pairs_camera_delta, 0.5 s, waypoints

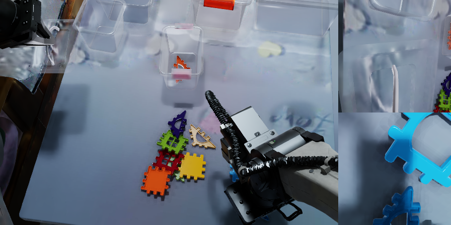R 156 168 701, 4 46 89, 89 -42 17, 54. L -225 -135 707, 45 22 87, 89 -17 -42, 5. Camera 726, -4 -46 -88

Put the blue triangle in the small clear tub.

R: position x=+1 y=+5 z=+8 rotation rx=-1.2 ry=+0.6 rz=-0.3 grip=+1 | L: position x=+0 y=+0 z=+0 grip=-5
